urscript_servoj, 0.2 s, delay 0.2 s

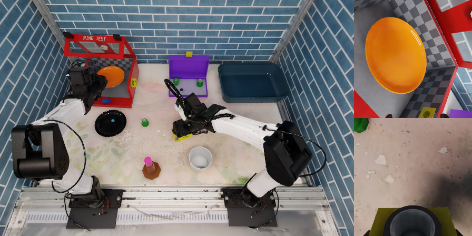R joints 42 92 61 -31 -7 19, 271 -35 88, 25 40 -88, 45 -85 -26, 64. L joints 4 91 58 1 3 -57, 469 323 172, 85 0 -53, 45 -53 72, 40. Camera -118 -8 833, 51 -1 -86, -1 -100 1
servoj([0.7386, 1.6092, 1.0665, -0.5479, -0.1263, 0.3248]) # right
rq_move(80) # right
servoj([0.0682, 1.5847, 1.0160, 0.0245, 0.0438, -0.9947]) # left
rq_move(145) # left

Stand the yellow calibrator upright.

servoj([0.6104, 1.4231, 0.8110, -0.0981, -0.3424, 0.0994]) # right
rq_move(193) # right
servoj([0.0794, 1.4810, 1.0194, 0.0755, 0.1474, -0.6020]) # left
rq_move(139) # left
